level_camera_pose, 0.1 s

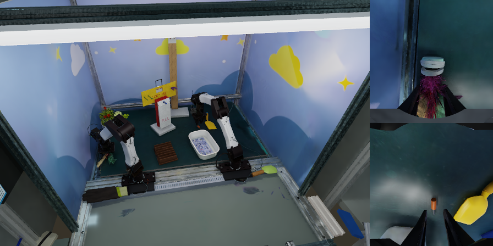R 110 1010 1266, 0 100 1, 86 0 52, 33. L -525 1031 977, -19 90 38, 97 11 23, 43. Camera 1051, 0 62 78, 100 0 0
R528752567500600501586500552033 L369758494481590538597511523043

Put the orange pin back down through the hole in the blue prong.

R526756567499600503586500551033 L369758494481590538597511523032
